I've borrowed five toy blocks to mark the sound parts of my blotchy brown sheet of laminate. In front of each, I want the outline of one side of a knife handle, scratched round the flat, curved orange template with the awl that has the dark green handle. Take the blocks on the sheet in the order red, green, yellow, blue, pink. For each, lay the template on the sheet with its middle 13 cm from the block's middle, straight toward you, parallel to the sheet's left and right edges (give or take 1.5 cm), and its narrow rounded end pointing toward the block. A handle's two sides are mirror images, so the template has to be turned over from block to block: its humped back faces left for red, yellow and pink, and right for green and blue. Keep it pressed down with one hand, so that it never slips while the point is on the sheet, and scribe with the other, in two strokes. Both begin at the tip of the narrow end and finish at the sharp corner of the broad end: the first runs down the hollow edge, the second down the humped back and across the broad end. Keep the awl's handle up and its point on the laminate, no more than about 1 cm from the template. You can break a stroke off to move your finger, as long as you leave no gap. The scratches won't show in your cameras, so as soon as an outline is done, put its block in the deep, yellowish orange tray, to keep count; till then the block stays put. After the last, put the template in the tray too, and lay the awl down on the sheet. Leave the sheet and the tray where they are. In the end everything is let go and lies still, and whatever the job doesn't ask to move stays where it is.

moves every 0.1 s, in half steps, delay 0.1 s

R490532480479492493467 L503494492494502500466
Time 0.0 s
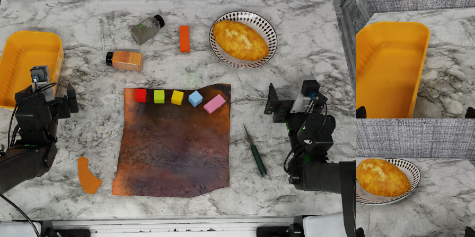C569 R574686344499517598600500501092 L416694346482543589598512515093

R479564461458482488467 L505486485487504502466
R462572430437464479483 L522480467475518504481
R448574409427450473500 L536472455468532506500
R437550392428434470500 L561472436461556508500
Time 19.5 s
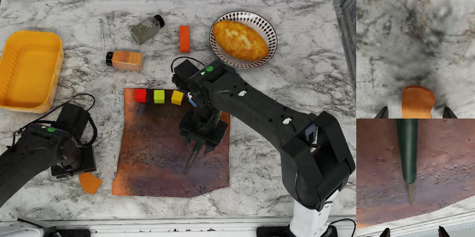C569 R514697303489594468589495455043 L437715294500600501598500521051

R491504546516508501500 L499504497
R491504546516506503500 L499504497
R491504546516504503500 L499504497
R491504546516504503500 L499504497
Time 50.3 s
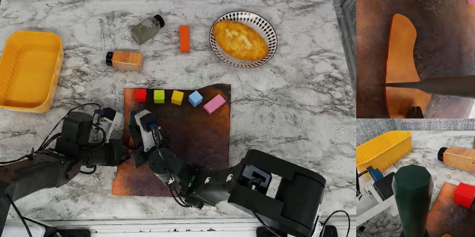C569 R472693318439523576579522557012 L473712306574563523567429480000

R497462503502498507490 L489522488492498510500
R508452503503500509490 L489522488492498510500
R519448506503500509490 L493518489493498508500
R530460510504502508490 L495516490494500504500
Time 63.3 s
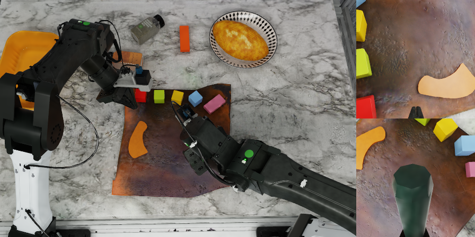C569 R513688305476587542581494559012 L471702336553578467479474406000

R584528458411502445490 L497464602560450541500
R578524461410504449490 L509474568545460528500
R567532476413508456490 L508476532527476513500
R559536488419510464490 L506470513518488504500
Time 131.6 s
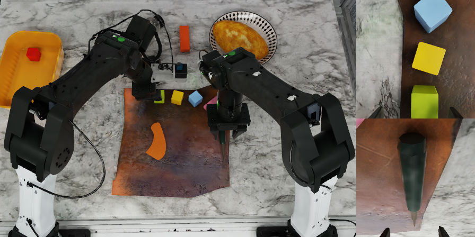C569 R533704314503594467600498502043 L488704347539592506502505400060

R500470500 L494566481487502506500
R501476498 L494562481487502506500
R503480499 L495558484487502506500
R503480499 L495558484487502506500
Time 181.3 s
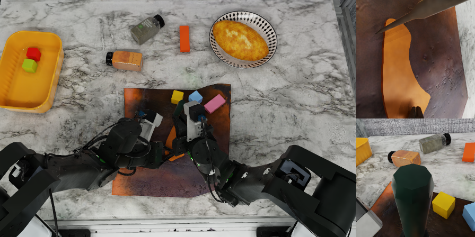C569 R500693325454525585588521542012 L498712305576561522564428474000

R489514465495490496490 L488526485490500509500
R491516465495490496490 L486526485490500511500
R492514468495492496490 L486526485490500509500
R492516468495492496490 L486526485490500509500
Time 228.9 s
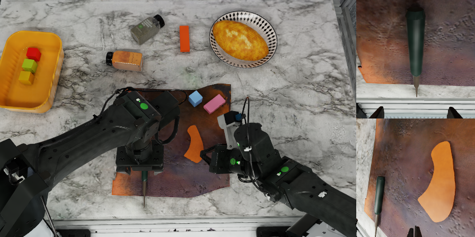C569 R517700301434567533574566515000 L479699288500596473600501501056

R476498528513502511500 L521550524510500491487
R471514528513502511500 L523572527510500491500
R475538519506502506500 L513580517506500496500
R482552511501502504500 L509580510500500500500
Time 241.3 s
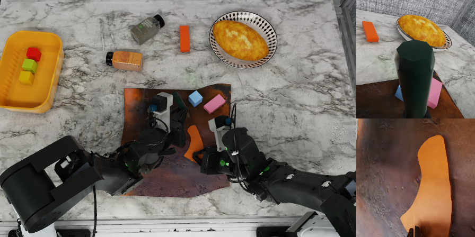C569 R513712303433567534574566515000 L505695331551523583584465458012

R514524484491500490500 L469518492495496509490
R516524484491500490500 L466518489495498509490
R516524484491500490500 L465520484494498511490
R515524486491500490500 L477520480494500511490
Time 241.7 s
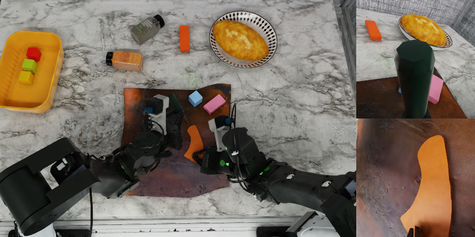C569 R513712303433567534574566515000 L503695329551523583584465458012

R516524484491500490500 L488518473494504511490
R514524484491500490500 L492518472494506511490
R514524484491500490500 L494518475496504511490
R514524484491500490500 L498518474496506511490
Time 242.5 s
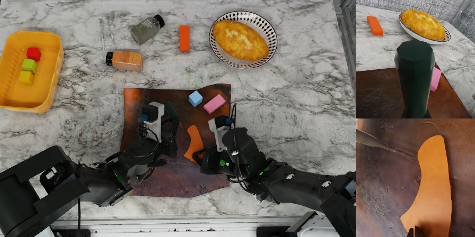C569 R513712303433567534574566515000 L500695323552525581583465457012

R514524484491500490500 L513520467497512509490
R514524484491500490500 L509518467497510509490
R514524484491500490500 L506518468497510509490
R516524484491500490500 L502520463497510509490
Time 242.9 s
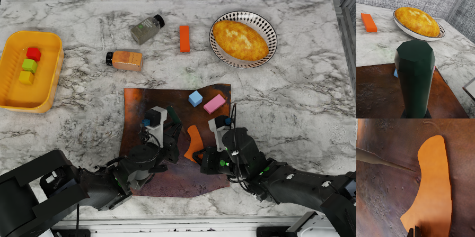C569 R513712303433567534574566515000 L502695320555525580582466454012

R516524484491500490500 L498520461497512509490
R516524484491500490500 L494518462496510511490
R516524484491500490500 L494518462496510511490
R516524484491500490500 L491520463496510511490
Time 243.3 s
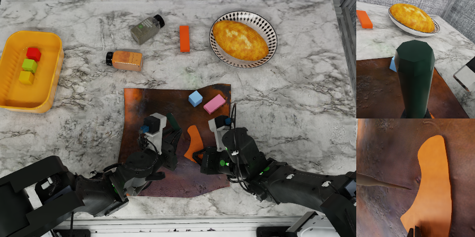C569 R513712303433567534574566515000 L502695315557526578581466452012

R514524484491500490500 L488520466496508511490
R514524484491500490500 L485520470497508509490
R514524484491500490500 L483520469497508509490
R516524484491500490500 L487518470497508509490
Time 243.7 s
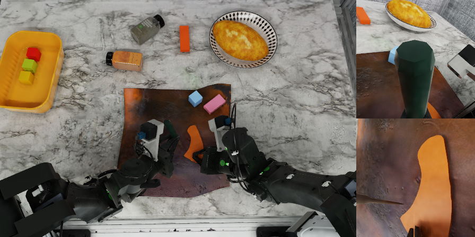C569 R513712303433567534574566515000 L500695311559527576580466450012

R515522486491500490500 L491518472497508509490
R516524484491500490500 L498518476497508509490
R516524484491500490500 L501518479497508509490
R514524484491500490500 L510502489501506504490
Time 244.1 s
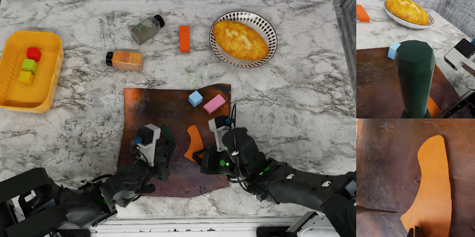C569 R513712303433567534574566515000 L498695308561527575579466448012

R514524484491500490500 L516486495504506501490
R514524484491500490500 L505474497505502497490
R516524484491500490500 L492462499506500494490
R515524486491500490500 L490454505510498491490
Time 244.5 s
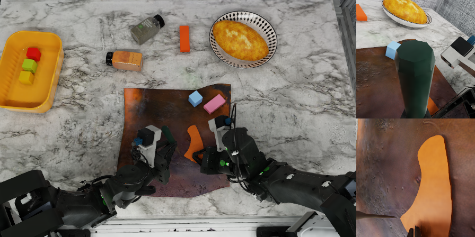C569 R513712303433567534574566515000 L499693307562527574578466447012

R515524486491500490500 L489462509509498492490
R516524484491500490500 L494488555504488499490
R514524484491500490500 L497508602501476503490
R514524484491500490500 L508510627501472503490
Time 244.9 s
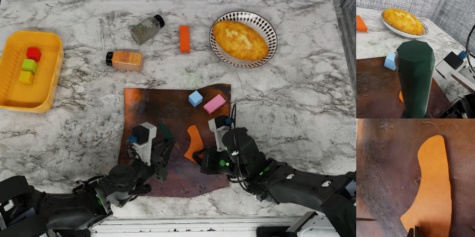C569 R513712303433567534574566515000 L498688308563522575577464447012

R514524484491500490500 L520508623504476501490
R516524484491500490500 L531506603504484499490
R516524484491500490500 L538508595505488497490
R516524484491500490500 L544514576504492499490
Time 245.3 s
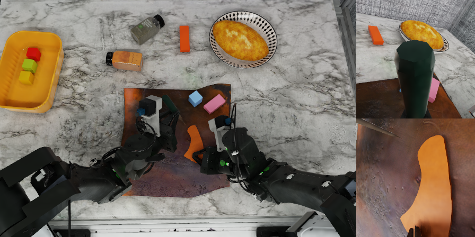C569 R513712303433567534574566515000 L500690326552522583583464458012

R516524484491500490500 L545516560
R516524484491500490500 L528506516504502501490
R514524484491500490500 L509496480501506503490
R514524484491500490500 L499496470501506503490
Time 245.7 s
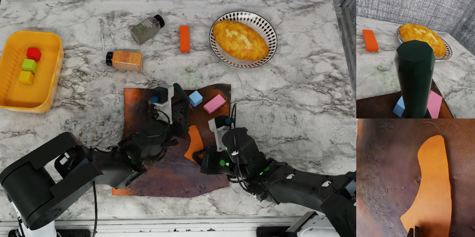C569 R513712303433567534574566515000 L506692335550521584584463459012

R514524484491500490500 L497494472
R515524486491500490500 L505486485
R516524484491500490500 L503488491504502499490
R516524484491500490500 L501486496
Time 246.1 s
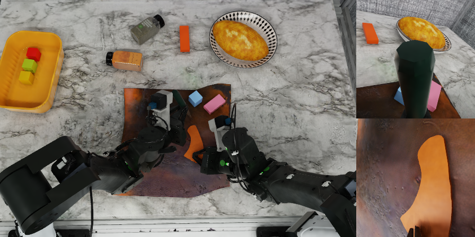C569 R513712303433567534574566515000 L506694331551523583583464458012

R514524484491500490500 L501484498
R514524484491500490500 L503482499
R516524484491500490500 L503482499
R516524484491500490500 L503482499
R516524484491500490500 L503482499
R514524484491500490500 L502482501
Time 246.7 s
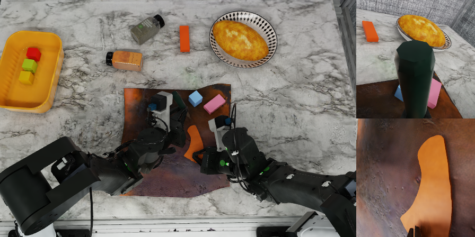C569 R513712303433567534574566515000 L505694331552524582583465458012

R516524484491500490500 L502484501
R516524484491500490500 L499490502
R516524484491500490500 L499496502
R514524484491500490500
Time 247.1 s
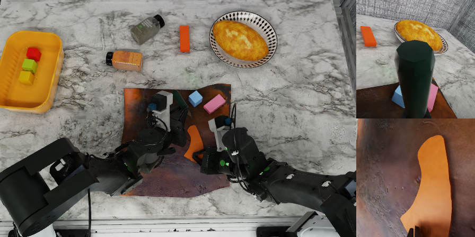C569 R513712303433567534574566515000 L506692331552521583583465457012

R514524484491500490500
R516524484491500490500
R516524484491500490500
R515522486491500490500
R514524484491500490500
R514524484491500490500
R514524484491500490500
R516524484491500490500
R516524484491500490500 L494512492497502503490
R516524484491500490500 L490524486494502506490
R516524484491500490500 L486546485490502511490
R516524484491500490500 L489560488489500513490
R516524484491500490500 L492556491489500513490
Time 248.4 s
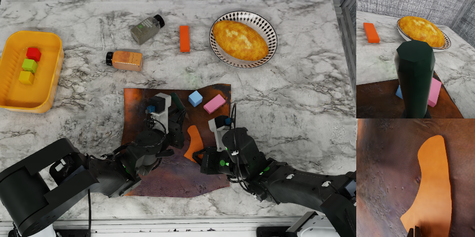C569 R513712303433567534574566515000 L504694330551523583584466457012

R514524484491500490500 L494556492489502513490
R514524484491500490500 L507540498493502508490
R514524484491500490500 L518532502496504507490
R516524484491500490500 L523532499494504506490
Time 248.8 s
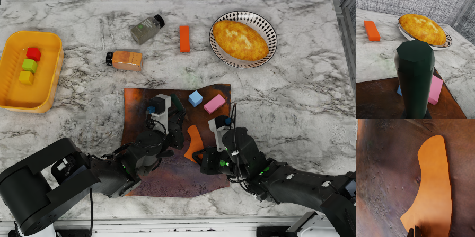C569 R513712303433567534574566515000 L504695329551523583584466458012

R516524484491500490500 L524532498494506506490
R516524484491500490500 L522534491493506508490
R516524484491500490500 L518536489493506508490
R516524484491500490500 L515536482493506508490
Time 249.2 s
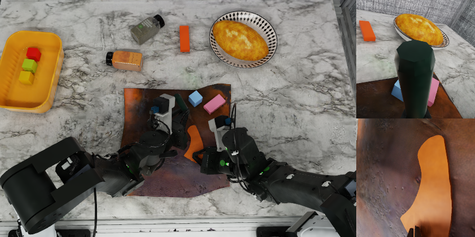C569 R513712303433567534574566515000 L507695329552523582583466456012

R514524484491500490500 L511536474492508510490
R514524484491500490500 L510528470493508508490
R514524484491500490500 L511520466494510506490
R516524484491500490500 L510520463494510506490
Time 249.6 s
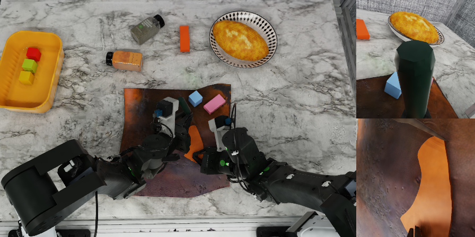C569 R513712303433567534574566515000 L509695327554523581582466454012

R516524484491500490500 L511520460494512506490
R516524484491500490500 L511520461494512506490
R516524484491500490500 L510520463494512506490
R516524484491500490500 L513520462494512506490
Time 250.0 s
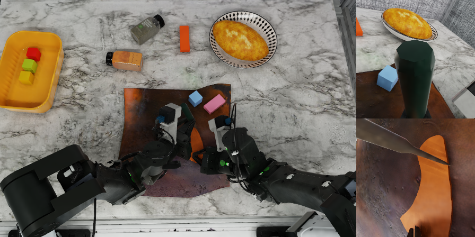C569 R513712303433567533574566515000 L510695323557523579581466452012

R516524484491500490500 L513520462494512506490
R514524484491500490500 L513520460493512508490
R514522484491500490500 L511520461493512508490
R516522484492500491500 L509520461493512508490
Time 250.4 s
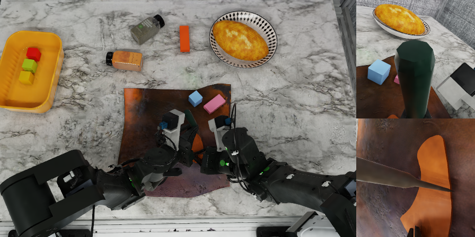C569 R513712303433567533573566515000 L513695318560523576579467448012

R515522486492502491500 L506520462494512506490
R515522486491500490500 L503518467494510506490
R515522486492502491500 L503516473494510504490
R515522486492502491500 L505494491498506499490
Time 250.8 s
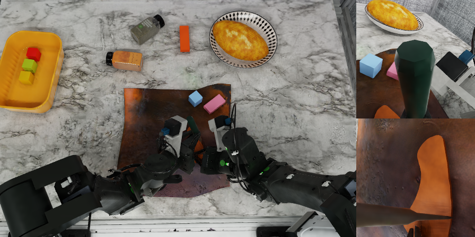C569 R513712303433567533573566515000 L514695313563524574577467445012

R515522486492500491500 L509470510503502492490
R515522486492502491500 L496458507503500491490
R515522486492502491500 L484452497503500491490
R509512492496500494500 L465462505502496494490
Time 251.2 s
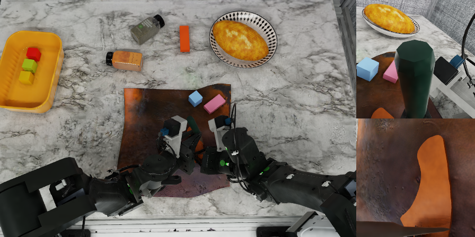C569 R513712303433567533573566515000 L514691313564521574575465444012

R503502497498500499500 L444486515500490500490
R491476508504498506500 L427506528497484503490
R479452518511498512500 L418512531496482505490
R480436508511492510500 L451508513497492503490
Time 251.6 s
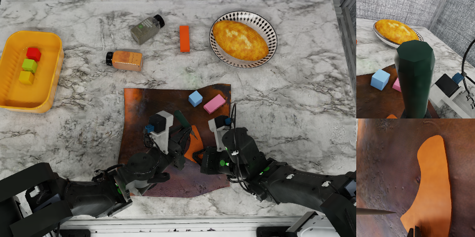C569 R513712303433567533574566515000 L506685315561517578577464448012

R482422498510486508500 L490504492497502501490
R473400504521470513500 L510510484497508503490
R459382516533456522500 L507514485496506505490
R453392535540446526500 L502512488496506505490
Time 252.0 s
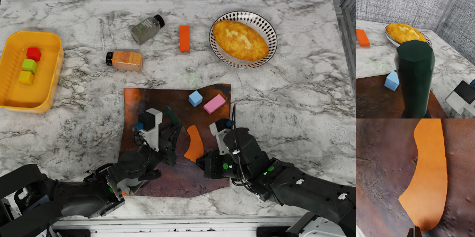C569 R515710299435571525576563516000 L501684316558517579578464450012

R454408544542440527500 L500514487496504505490
R461422546540440526500 L498514487496504505490
R466428545540440524500 L498516487496504505490
R468424546542440525500 L498516487496504505490
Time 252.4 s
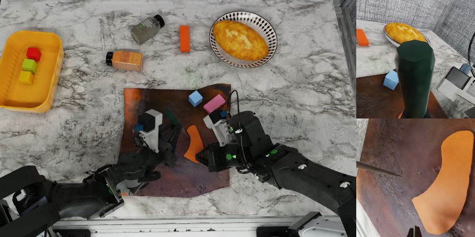C569 R514707301428569512568565534000 L501684315559517579578464449012

R466422550544440525500 L498514487497504503490
R468426552545442528500 L500512487497504503490
R470434551547442529500 L500510487497504503490
R475442549545442528500 L499506489
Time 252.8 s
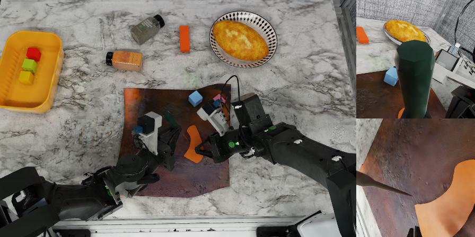C569 R514705305424566498555565552000 L501685314560518578578464449012

R478446547545442530500 L499508489497506503490
R482454540543444529500 L497512489497504503490
R487462532539444528500 L498514487496504505490
R485462539537448527500 L499518485496504505490
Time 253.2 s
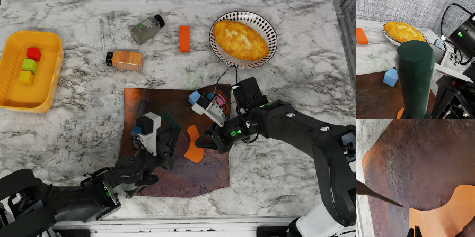C569 R514705309423562485537563568000 L501684313560517578578464448012

R482460555537454527500 L499516483496506505490
R478456566535468527500 L496520480496506505490
R475456568534482524500 L494520475496508505490
R475456557529492520500 L494518475496508505490
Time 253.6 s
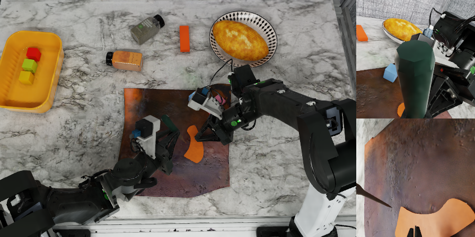C569 R514706313425560474522560577000 L500685312561518577577464448012

R473458554525498519500 L498512476497508503490
R475458551525500519500 L500506481497506503490
R478460547523500518500 L501508484497506503490
R478458546523500518500 L500514487497504503490
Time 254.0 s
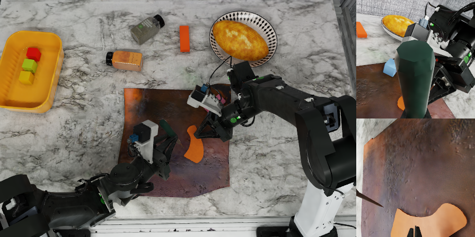C569 R514706315425560473519559578000 L499686309562519576577465446012

R477458545523500518500 L499520489496504505490
R477458545523500518500 L499520491496504505490
R477458545523500518500 L501516492496504505490
R479462544521500518500 L501516492496504505490
